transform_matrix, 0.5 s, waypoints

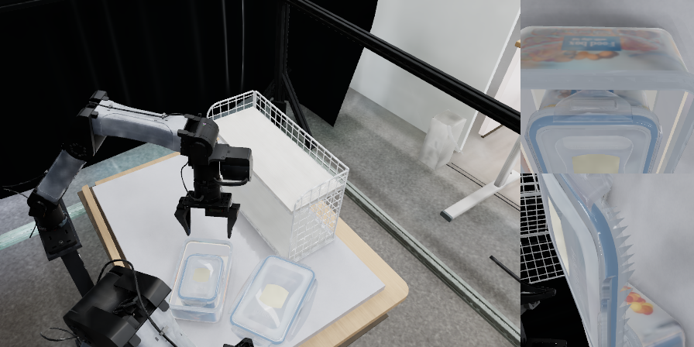R 238 -377 129, 64 66 -40, -31 -25 -92, 1. L 306 -96 121, -18 -25 -95, 79 -62 1, 94. Camera 64 -687 901, 40 61 -69, 84 -54 0
right matrix: 0.700 -0.315 0.641 0.238 -0.713 -0.249 0.656 -0.377 -0.047 -0.916 -0.399 0.129; gripper: 0.001
left matrix: 0.591 0.787 -0.180 0.306 0.746 -0.617 -0.250 -0.096 -0.308 0.013 -0.951 0.121; gripper: 0.094

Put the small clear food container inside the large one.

right matrix: 0.700 -0.315 0.641 0.238 -0.713 -0.251 0.654 -0.377 -0.045 -0.915 -0.401 0.129; gripper: 0.000
left matrix: 0.590 0.782 -0.203 0.300 0.746 -0.623 -0.235 -0.088 -0.310 -0.013 -0.951 0.130; gripper: 0.095
